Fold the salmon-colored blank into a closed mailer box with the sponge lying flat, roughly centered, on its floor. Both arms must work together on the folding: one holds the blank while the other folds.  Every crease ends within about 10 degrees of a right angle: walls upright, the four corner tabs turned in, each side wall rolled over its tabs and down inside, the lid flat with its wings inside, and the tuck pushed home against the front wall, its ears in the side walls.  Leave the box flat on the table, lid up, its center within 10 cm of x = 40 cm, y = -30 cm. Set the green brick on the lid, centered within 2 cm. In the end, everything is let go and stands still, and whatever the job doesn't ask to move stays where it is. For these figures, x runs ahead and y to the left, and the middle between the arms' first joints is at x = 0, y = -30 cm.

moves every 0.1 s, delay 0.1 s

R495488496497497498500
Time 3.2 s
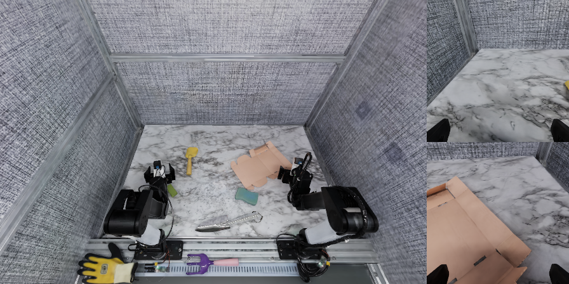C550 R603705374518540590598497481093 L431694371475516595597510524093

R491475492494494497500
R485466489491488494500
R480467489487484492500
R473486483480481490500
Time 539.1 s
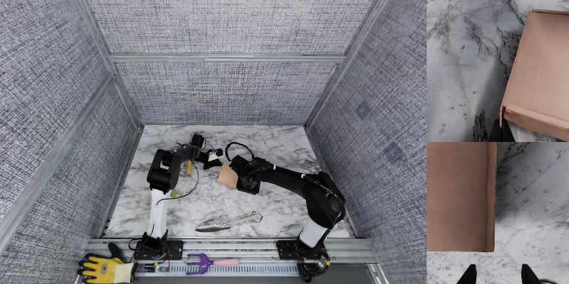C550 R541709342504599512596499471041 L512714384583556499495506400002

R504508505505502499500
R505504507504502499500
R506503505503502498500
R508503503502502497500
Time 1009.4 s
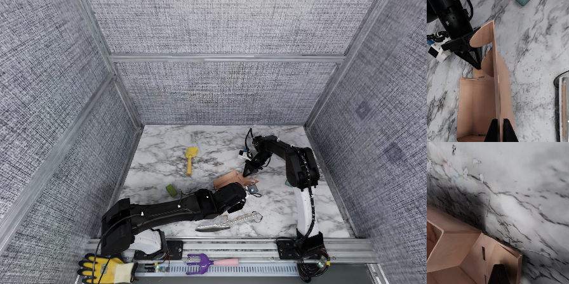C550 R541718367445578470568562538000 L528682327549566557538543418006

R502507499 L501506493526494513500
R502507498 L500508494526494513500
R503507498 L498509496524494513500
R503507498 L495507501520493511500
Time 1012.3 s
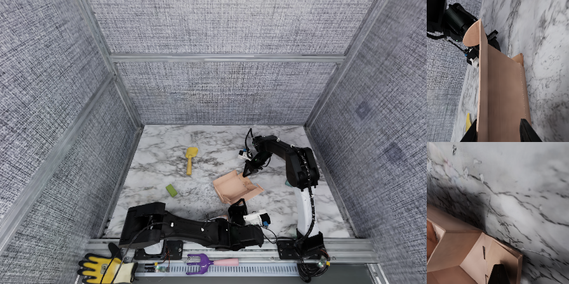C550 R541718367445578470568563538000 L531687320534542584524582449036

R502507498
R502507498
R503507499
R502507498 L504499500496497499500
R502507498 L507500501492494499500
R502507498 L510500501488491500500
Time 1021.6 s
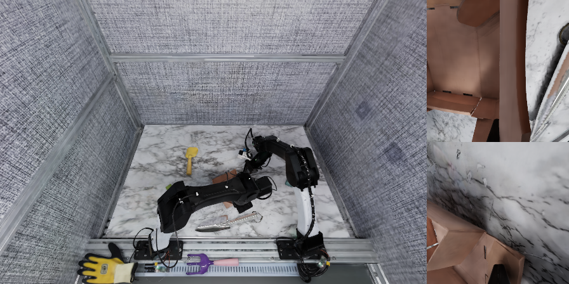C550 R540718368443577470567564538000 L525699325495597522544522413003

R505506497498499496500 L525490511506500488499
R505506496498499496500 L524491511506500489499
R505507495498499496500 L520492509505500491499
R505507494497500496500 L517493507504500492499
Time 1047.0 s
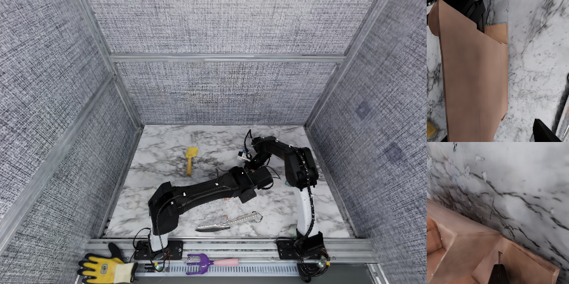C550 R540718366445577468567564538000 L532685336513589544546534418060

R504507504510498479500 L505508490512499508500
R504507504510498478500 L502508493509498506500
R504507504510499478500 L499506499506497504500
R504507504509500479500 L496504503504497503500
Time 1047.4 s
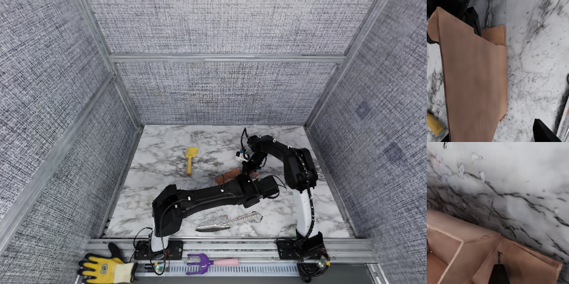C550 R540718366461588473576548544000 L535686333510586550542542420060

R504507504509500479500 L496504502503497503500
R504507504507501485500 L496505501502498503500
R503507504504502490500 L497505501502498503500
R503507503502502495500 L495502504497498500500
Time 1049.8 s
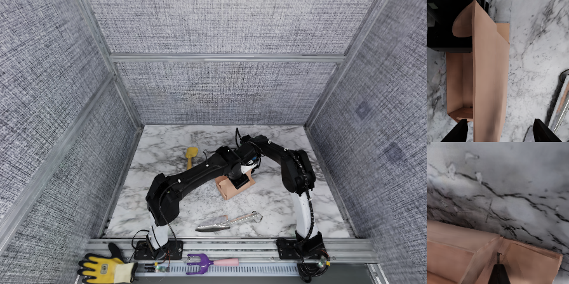C550 R540718366476595479581532549000 L528684345525595518553502415060

R503507503501502498500 L501492494499504497500
R503507503501502498500 L500492495499502497500
R503507503501502498500 L500492497
R503507503501502498500 L499495499
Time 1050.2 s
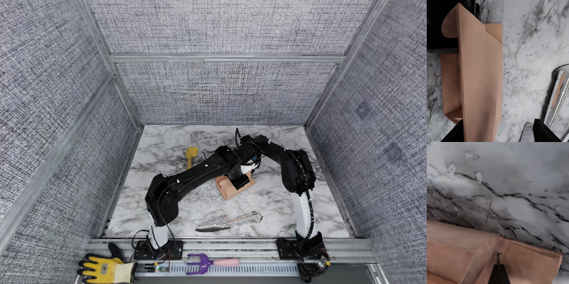C550 R540718366476595479581532549000 L528682343528595515550499413060

R503507503501502498500
R503507503501502498500 L499502502
R503507503501502498500 L499502502
R503507503501502498500 L499502502
R503507503501502498500 L500502501
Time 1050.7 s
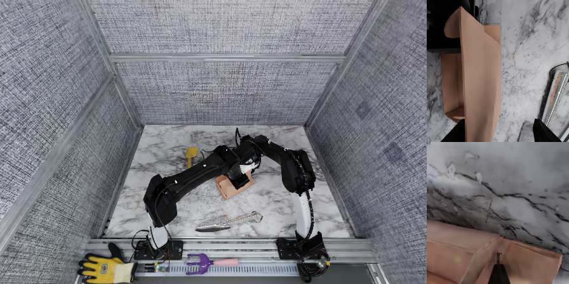C550 R540718366476595479581532549000 L528682343529595515550499413060

R503507503501502498500
R503507503501502498500
R503507503501502498500
R503507503501502498500
R503507503501502498500
R503507503501502498500 L495488499
R503507503501502498500 L491474498
R503507503501502498500 L485467499
R503507503501502498500 L482465500500498500500
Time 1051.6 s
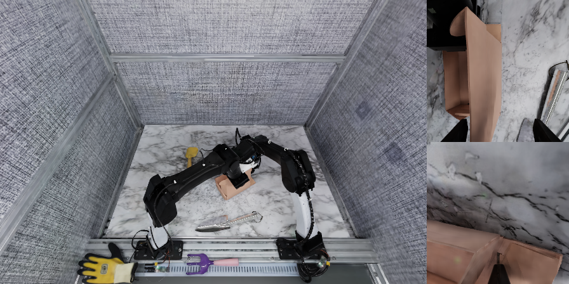C550 R540718366476595479581532549000 L527677343529594516551499414060

R503507503501502498500 L477477499496491502500
R503507503501502498500 L477485500493484503500
R503507503501502498500 L478493501491478503500
R503507503501502498500 L478497503490475502500
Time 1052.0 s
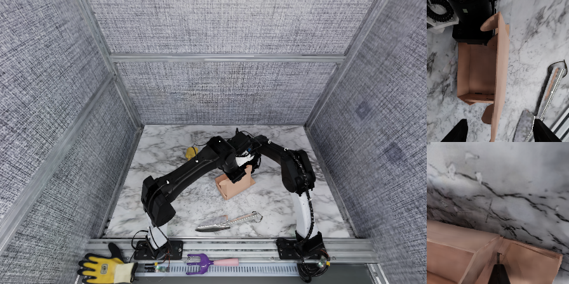C550 R540718366476595479581532549000 L522670345527595516560497420060

R503507503501502498500 L478502505489473503500
R503507503501502498500 L478503506489472503500
R503507503501502498500 L480503506489471503495
R503507503501502498500 L481507506488471504495
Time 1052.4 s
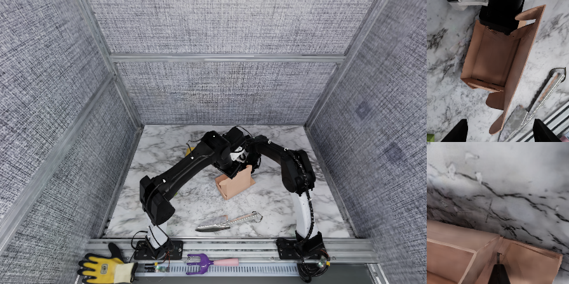C550 R540718366476595479581532549000 L515668347523596515578491438059

R503507503501502498500 L481509506487471504495
R503507503501502498500 L480510506487471504500
R503507503501502498500 L480509506487471504500
R503507503501502498500 L480509505487471504500
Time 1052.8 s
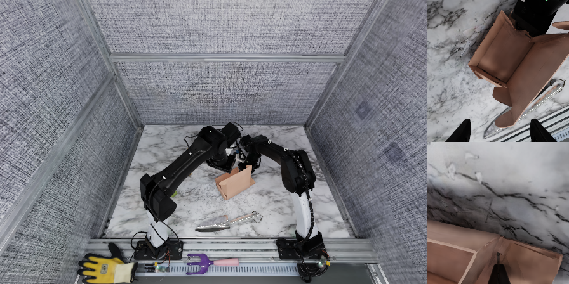C550 R540718366476595479581532549000 L510668350518598512592488463054

R503507503501502498500 L483513504486471504500
R503507503501502498500 L484518502486471504500
R503507503501502498500 L488522500486471504495
R503507503501502498500 L492524499486471503495
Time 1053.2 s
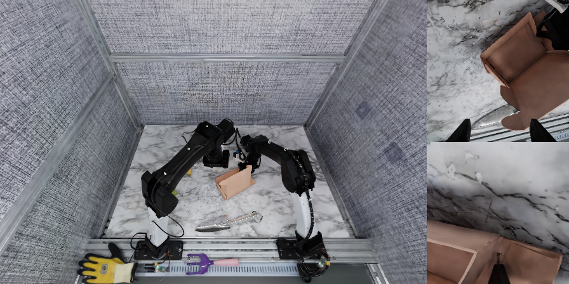C550 R540719366476595479581532549000 L505669353514599508599486490052

R503507503501502498500 L495528498485471503495
R503507503501502498500 L496531497484471504500
R503507503501502498500 L497533498484471504500
R503507503501502498500 L498533497485471504500
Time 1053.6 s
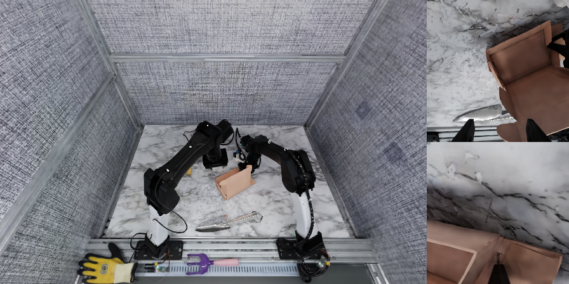C550 R540719366476595479581532549000 L504674353513599502598487517047

R503507503501502498500 L498532497486470504500
R503507503501502498500 L499531498486470504500
R503507503501502498500 L500539500488477503500
R503507503501502498500 L499549500490484503500
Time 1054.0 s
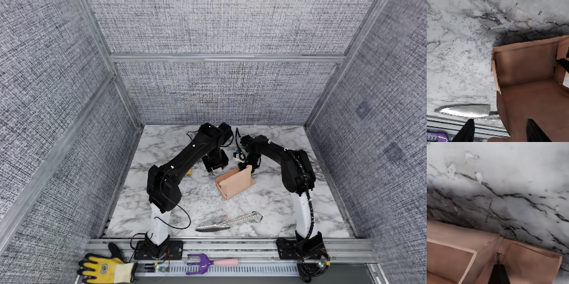C550 R540719366476595479581532549000 L504681354512599497590491543047

R503507503501502498500 L499544499492490503500
R503507503501502498500 L502543500495494502500
R503507503501502498500 L504542502497496501500
R503507503501502498500 L503547500497497501500
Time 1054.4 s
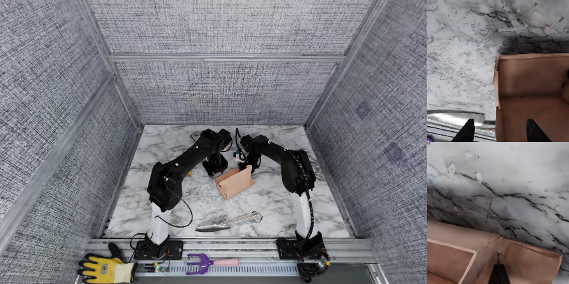C550 R540719366476595479581532549000 L504693354511599494587493549047

R503507503501502498500 L503544499497498501500
R503507503501502498500 L504538499497498501500
R503507503501502498500 L504528499497499501500
R503507503501502498500 L503526497497499502500
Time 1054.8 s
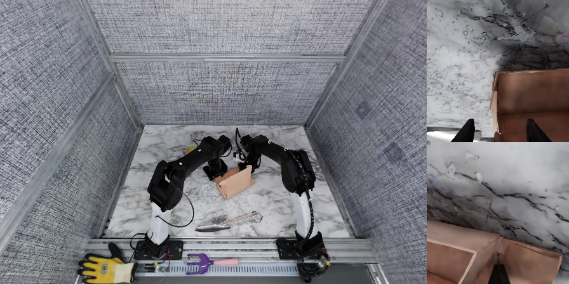C550 R540719366476595479581532549000 L505702355512599495586492550047

R503507503501502498500 L501526495496499503500
R503507503501502498500 L500527492495499503500
R503507503501502498500 L499526492495499504500
R503507503501502498500 L499524492495499503500
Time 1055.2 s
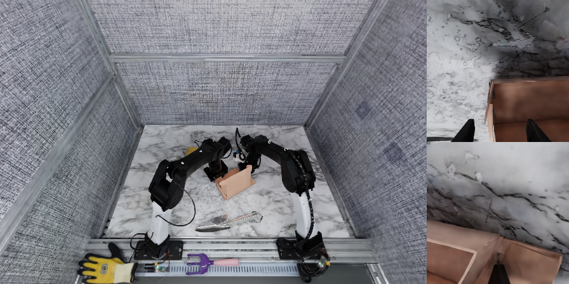C550 R540719366476595479581532549000 L505705356512599495586491550047

R503507503501502498500 L499523492495499503500
R503507503501502498500 L498524491495499504500
R503507503501502498500 L498523491494499504500
R503507503501502498500 L497521491494499504500
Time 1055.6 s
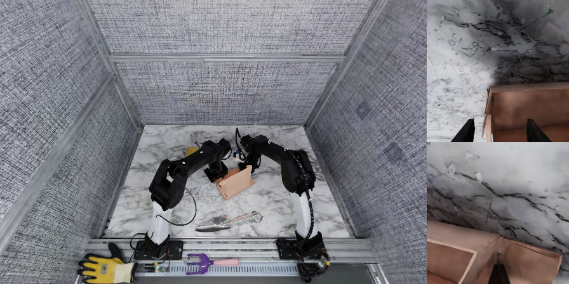C550 R540719366476595479581532549000 L506708356513599496586491550047

R503507503501502498500 L497518490494499504500
R503507503501502498500 L497515489494499504500
R503507503501502498500 L496515489494499504500
R503507503501502498500 L496515489494499504500
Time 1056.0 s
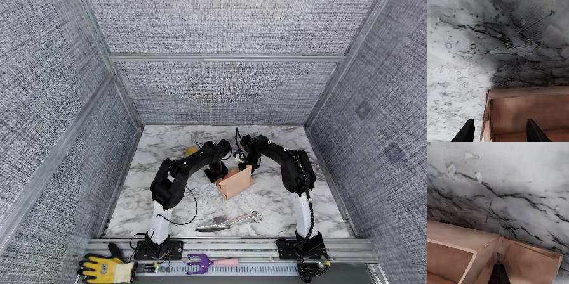C550 R540719366476595479581532549000 L506709357513599496586491550047

R503507503501502498500 L496515489494499504500
R503507503501502498500 L497513490495500504500
R503507503501502498500 L499508493497500502500
R503507503501502498500 L500502495
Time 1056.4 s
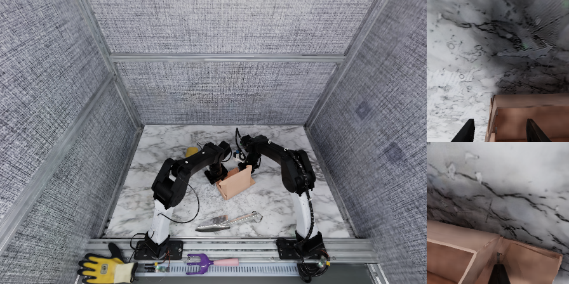C550 R540719366476595479581532549000 L505713355510599493586495551047

R503507503501502498500 L499499497
R503507503501502498500 L499498498
R503507503501502498500 L499498499
R503507503501502498500 L500498499
R503507503501502498500 L500498499
R503507503501502498500 L500498499
R503507503501502498500 L500498499
R503507503501502498500 L500498500
R503507503501502498500 L500498500
R503507503501502498500 L500498500
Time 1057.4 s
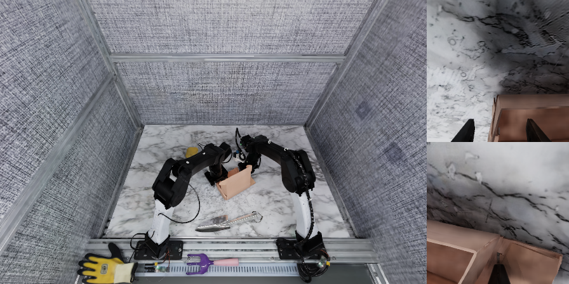C550 R540719366476595479581532549000 L505713354510599491586496551047

R503507503501502498500 L500498500
R503507503501502498500 L500503501501501502500
R503507503501502498500 L499508501503501504500
R503507503501502498500 L501510498505501506493
R503507503501502498500 L501512497506500508493
R503507503501502498500 L503509498509500509492
R503507503501502498500 L504506501511499508495
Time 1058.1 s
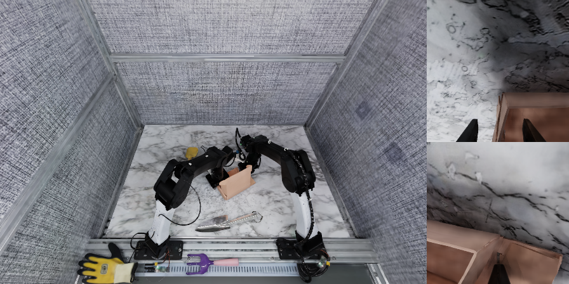C550 R540719366476595479581532549000 L506716350504600493587500549039

R503507503501502498500 L502504504510498507500
R503507503501502498500 L501501504511498506500
R503507503501502498500 L502499505512498505500
R503507503501502498500 L501498505510498504500
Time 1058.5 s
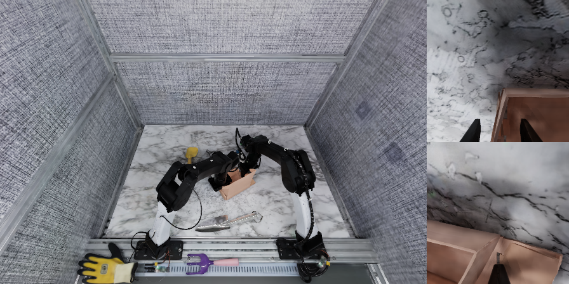C550 R540719366476595479581532549000 L507718348496600499587504549036

R503507503501502498500 L503495505511499503492
R503507503501502498500 L504494506512499503492
R503507503501502498500 L502494506511499502486
R503507503501502498500 L502494507509499501489
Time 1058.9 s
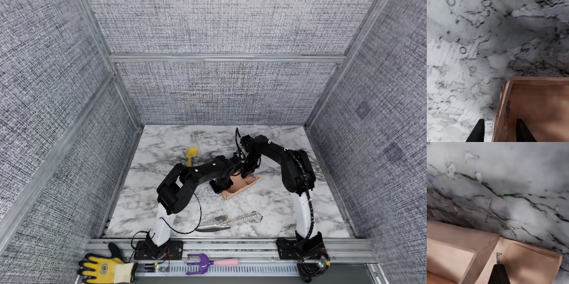C550 R540719366476595479581532549000 L508718346493600505587504549024

R503507503501502498500 L500495510507498500494
R503507503501502498500 L499495511506498500500
R503507503501502498500 L500495510505499500500
R503507503501502498500 L499495509505499500500
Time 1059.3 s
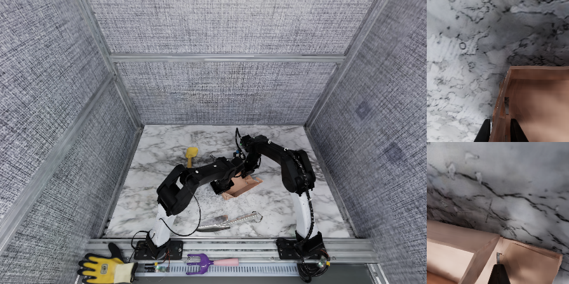C550 R540719366476595479581532549000 L508718347492599507587503550019

R503507503501502498500 L500495508504499500491
R503507503501502498500 L500496506503500499491
R503507503501502498500 L501497504502500499495
R503507503501502498500 L501498503
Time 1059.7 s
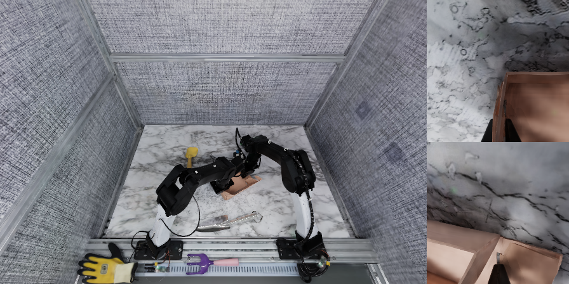C550 R540719366476595479581532549000 L508717348492599510587502550009

R503507503501502498500
R503507503501502498500
R503507503501502498500
R503507503501502498500
R503507503501502498500
R503507503501502498500
R503507503501502498500
R503507503501502498500
R503507503501502498500
R503506503501502498500
R503507503501502498500
R503507503501502498500
R503507503501502498500
R503507503501502498500
R503507503501502498500
R503507503501502498500
R503507503501502498500
R503507503501502498500
R503507503501502498500
R503506503501502498500
R503507503501502498500
R503507503501502498500
R503507503501502498500
R503507503501502498500
R504497504501502498500
R506488505501502498500
R510475508501502498500
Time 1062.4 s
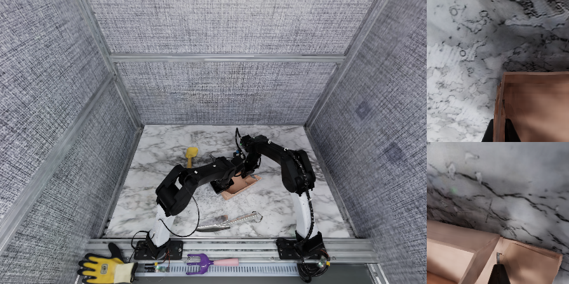C550 R540718366476595479581531549000 L508717348492599511587501550009

R514463513502502498500
R513454515501505502500
R511447518501508508500 L499501498
R504450520501511511500 L498500500499502501500
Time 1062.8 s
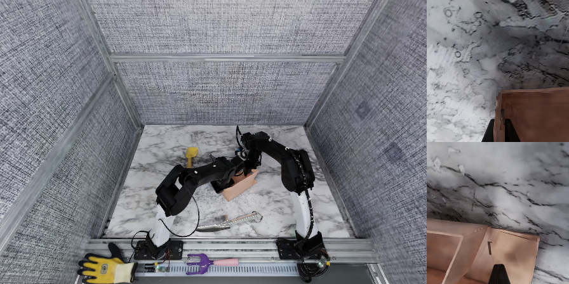C550 R545713370482596479584526547000 L509717349493599512587500550009

R497456521500512513500 L497500503499503501500
R484461528499515516500 L495500507499506501500
R477465535498517518500 L493500511499508501500
R477468528498515517500 L495499510500507501500
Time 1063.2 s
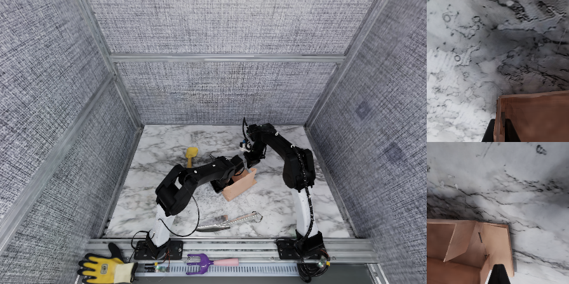C550 R546707378476595481587530538000 L507717350493599512589501546009

R478468523498515517500 L495500515500509501500
R480467520497515516500 L495499519500512500500
R475470521499515517500 L494499526500515500500
R472476518500515517500 L494501530500517500500
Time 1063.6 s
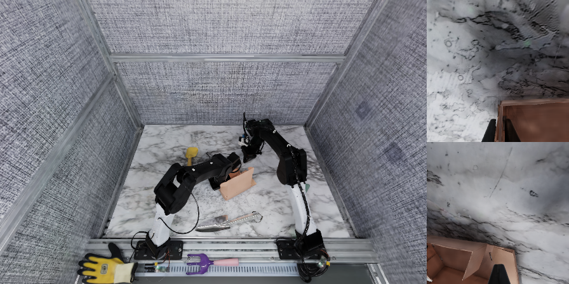C550 R541707386467593482589537527000 L505716354494599512593501538009

R467484510498516517500 L496503528500519500500
R463488510500516518500 L497508524499518501500
R466487511501514517500 L498511517498515502500
R465482512504511517500 L500511515498512502500
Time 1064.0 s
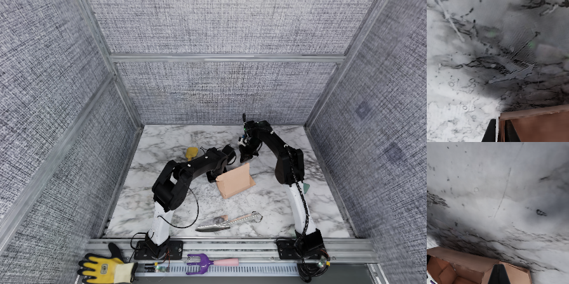C550 R537714385461590479590541512000 L503714361497599513597500523009

R465471516507509517500 L500510513499510502500
R468470516507508516500 L500510512499508501500
R471468514507507515500 L499510511499506501500
R474467513507506515500 L500510511499505501500
